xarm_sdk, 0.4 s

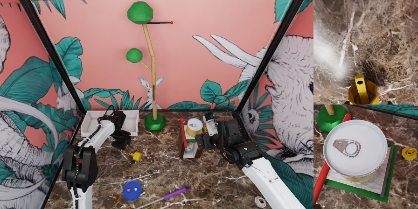R 356 -200 270, 71 19 -68, 28 -96 2, 91. L 404 199 79, 0 -21 -98, 89 -45 10, 33. Camera -48 15 882, 70 1 -71, 0 -100 -1
right.set_servo_cartesian([355.9, -200.1, 269.8, 177.9, -47.1, 17.5])
right.set_gripper_position(850)
left.set_servo_cartesian([404.1, 199.1, 79.1, 174.1, 10.8, 61.9])
left.set_gripper_position(304)

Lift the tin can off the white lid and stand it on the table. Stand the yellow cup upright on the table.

right.set_servo_cartesian([379.2, -185.8, 283.6, 178.7, -47.5, 17.9])
left.set_servo_cartesian([395.0, 188.9, 73.5, 180.0, 19.6, 70.1])
left.set_gripper_position(294)
